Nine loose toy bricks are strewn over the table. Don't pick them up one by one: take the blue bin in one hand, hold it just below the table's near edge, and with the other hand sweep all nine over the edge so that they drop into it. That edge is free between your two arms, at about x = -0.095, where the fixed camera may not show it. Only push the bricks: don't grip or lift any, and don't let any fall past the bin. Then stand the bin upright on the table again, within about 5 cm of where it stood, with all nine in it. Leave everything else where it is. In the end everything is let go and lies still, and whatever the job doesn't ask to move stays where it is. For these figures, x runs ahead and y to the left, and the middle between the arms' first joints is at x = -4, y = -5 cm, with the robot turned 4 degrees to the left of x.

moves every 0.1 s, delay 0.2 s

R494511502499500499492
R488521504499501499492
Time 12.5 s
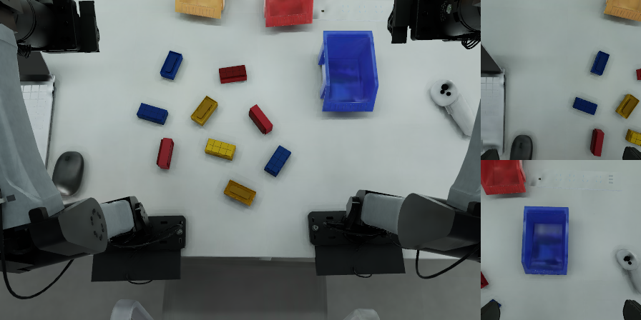C573 R570623344499587550600500503092 L432624339497589546600500506092

R477538506498502497482
R470546506498504496485
R468553505497506496479
R470556506497508495485
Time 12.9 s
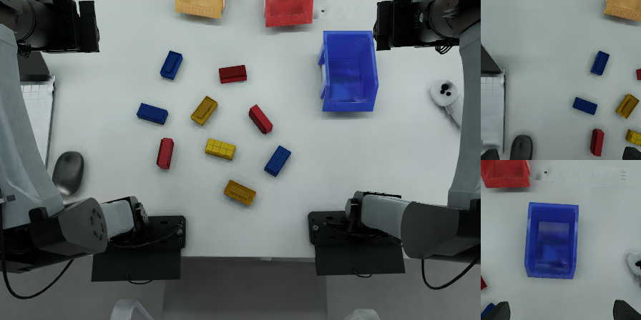C573 R562636347498588547600498508071 L432624339497589546600500506092

R472556506498509495478
R472555507498509495485
R479546506497509495487
R485537505497508496493
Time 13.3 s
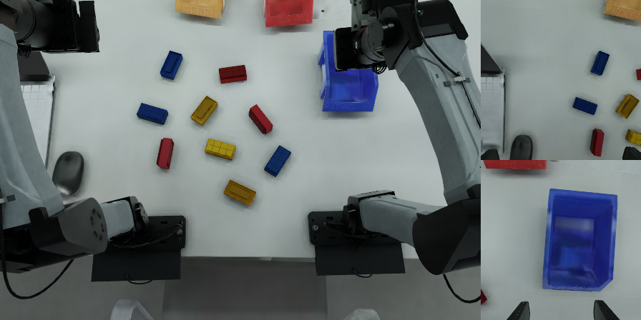C573 R550653349502590544600494508046 L432624339497589546600500506092

R494518504500507497500
R500506503502506498500
R502500502502504499500
R501499502502503499500
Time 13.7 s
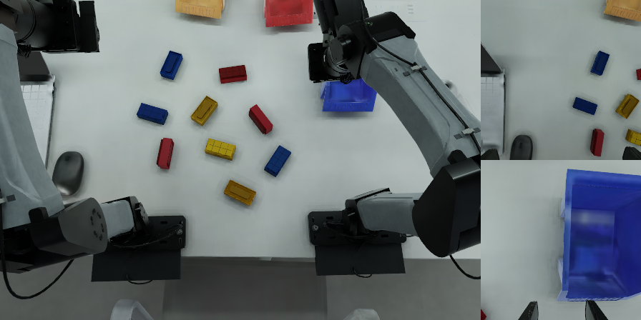C573 R545665349508591541599490503036 L432624339497589546600500506092

hold
hold
R501512508
R503524514
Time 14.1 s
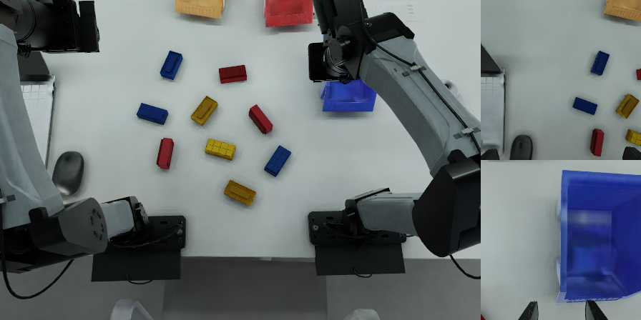C573 R545665350509591541599490502036 L432624339497589546600500506092

R505537515
R508542514
R510541513
R510538511
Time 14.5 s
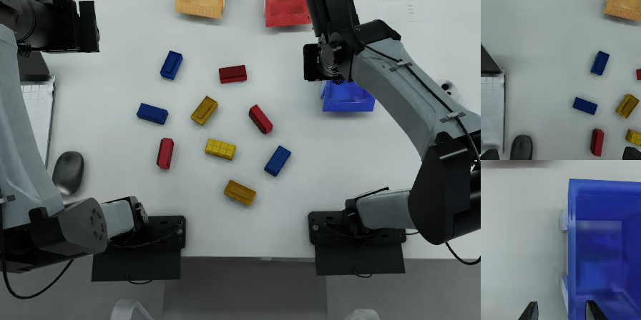C573 R544673355508590544600490500036 L432624339497589546600500506092

R508534509
R507532508
R505521504
R504512500
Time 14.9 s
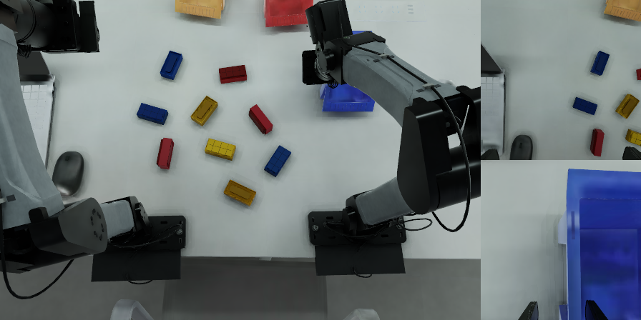C573 R546686360510589544599489499036 L432624339497589546600500506092

R502503500499499501463
R502501501500499501463
R501501501499499501488
R501502500499499501493
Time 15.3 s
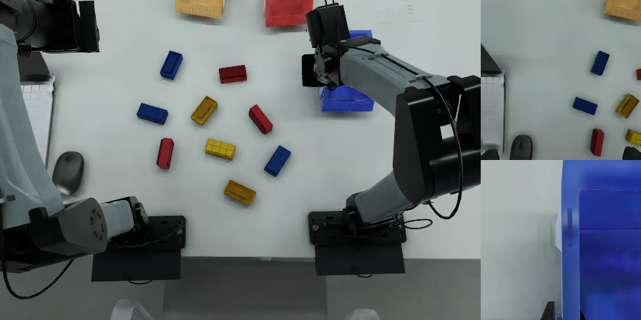C573 R547689360511590543599488500007 L432624339497589546600500506092

R501502501499499501493
R501502501499499501493
R501502500
R501502500
R502502501
R502502500
R501502501
R502502500
R502502501
R502502500
R502502500
R502502501
R502502501
R502502500
R502502500
R502502500
R502502501
R502502500
R501488500
R501474499
R497457497501501502493
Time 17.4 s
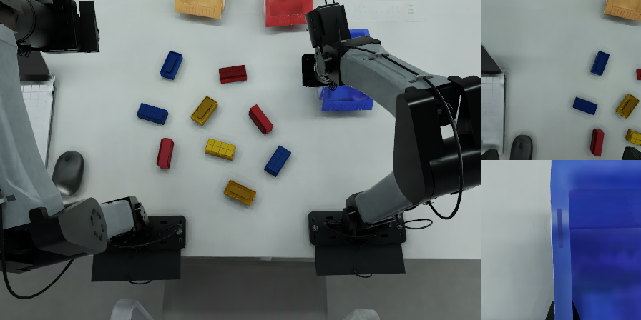C573 R547689360510590542599488500007 L432624339497589546600500506092

R493443500505501502493
R479445494510500503493
R467454484511499504493
R457470464508499503493
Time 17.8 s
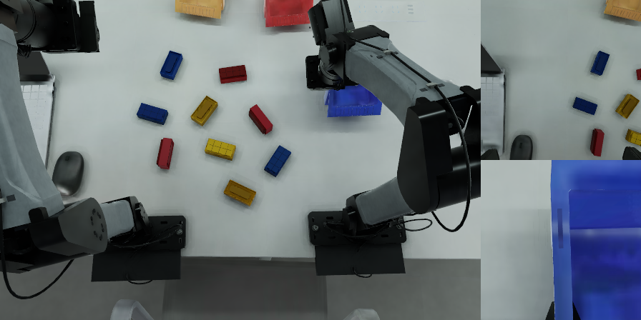C573 R547682353512593534599487502007 L432624339497589546600500506092

R455482451506500502493
R457491442505502501493
R460492441505504501493
R462491443506497502493
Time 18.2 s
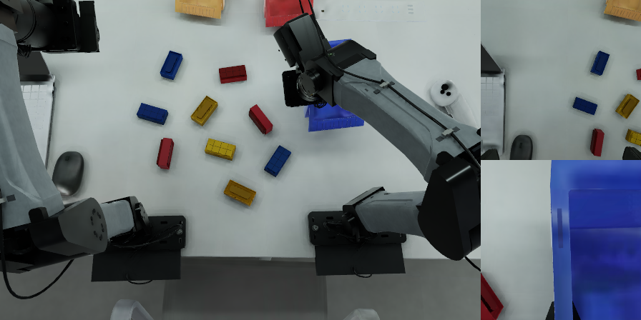C573 R530675335506592538599489512007 L432624339497589546600500506092

R463491444507489503493
R466491443506478504493
R467491442505470503493
R470492441504465503493
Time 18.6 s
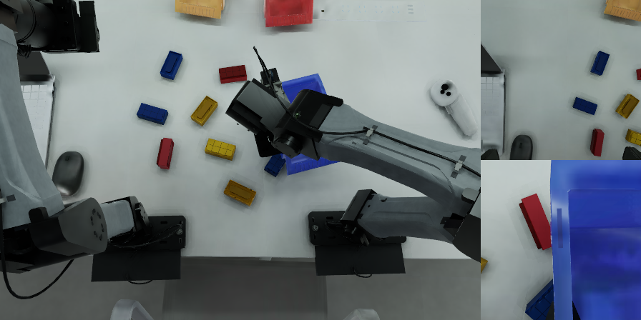C573 R517674313498592539595489531007 L432624339497589546600500506092

R471493439504462502493
R474494437503460501493
R476494436503459501493
R479495434503461501493
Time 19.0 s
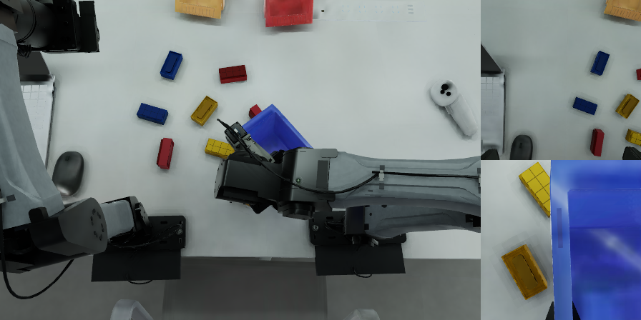C573 R507673290479591535572491569007 L432624339497589546600500506092

R480495430502463502493
R483496427502470502493
R484495424501476503493
R483490421500481505493
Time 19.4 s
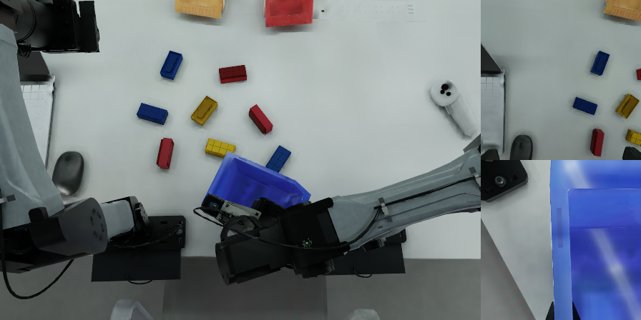C573 R504675265468592524534488593007 L432624339497589546600500506092

R483487420498485507493
R486490425498487507493
R488494429498488507493
R489509447500492506493 L504511502499501500493
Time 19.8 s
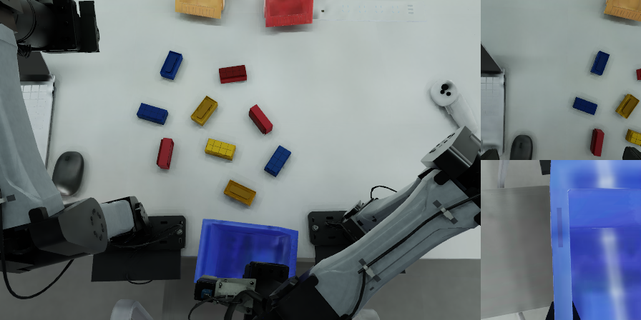C573 R503677239464592515509487599007 L432624339497589546600500506092

R489522462501496505493 L508522504498502500493
R491538482504500504493 L515539505496504500483
R494549494506501503493 L519548505496505500486
R500558506508501500493 L522555505495505501479
